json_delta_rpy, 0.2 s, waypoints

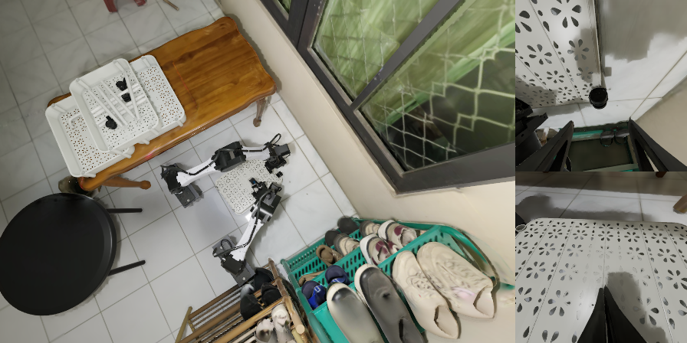R 317 44 72, -9 81 -58, 100 8 -3, 0. L 491 14 148, 7 -35 -93, 99 -8 11, 70. Camera 236 -124 1402, 12 16 -98, 79 -62 0

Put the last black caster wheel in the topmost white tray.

{"right": {"position": {"x": -10.7, "y": -11.8, "z": -25.4}, "rotation": {"roll": -6.3, "pitch": 1.2, "yaw": -1.6}}, "left": {"position": {"x": -1.1, "y": -23.1, "z": -44.7}, "rotation": {"roll": -2.3, "pitch": 1.1, "yaw": 0.5}, "grip": 0.80}}
